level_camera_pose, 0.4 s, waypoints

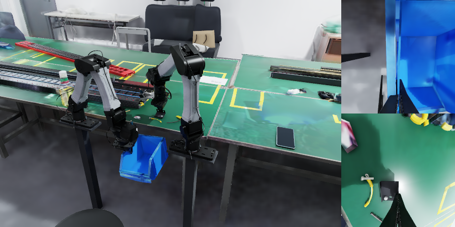R -56 647 1179, -1 94 34, 36 -31 88, 2. L -201 788 995, 22 94 26, 93 -13 -34, 3. Camera 689, 0 50 87, 100 0 0
R486662545499594534536469588002 L450697499522594526593487466003

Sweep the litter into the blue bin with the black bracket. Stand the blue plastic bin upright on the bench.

R485661546498593536537467587000 L450695501523593528593487465000
